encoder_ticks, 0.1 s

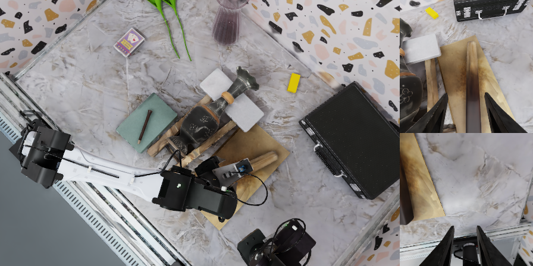R joints 0 79 59 -69 3 7, 227 -321 125, 4 -6 -100, -17 -98 6, 40. L joints -63 128 104 -35 -26 -36, 316 -141 95, 61 -21 -76, -32 -95 0, 67. Camera 247 -101 872, 12 12 -99, 69 -72 0
2043,2941,2723,1267,2082,2133,40,1335,3502,3229,1647,1750,1637,67

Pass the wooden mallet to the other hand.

2032,2936,2694,1266,2056,2112,40,1327,3520,3216,1713,1722,1655,67
